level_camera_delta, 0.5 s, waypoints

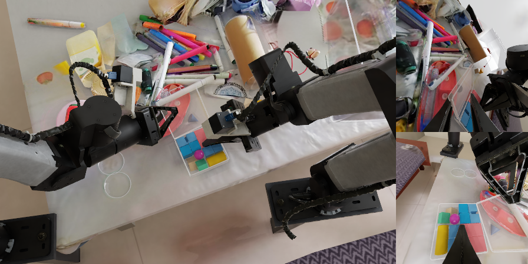R 20 665 246, -83 51 -23, -34 -12 93, 0. L -62 637 301, 68 44 59, 69 -65 -31, 30. Camera 700, 0 93 38, 100 0 0

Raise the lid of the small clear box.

R508514506504504491500 L499501492502504503499
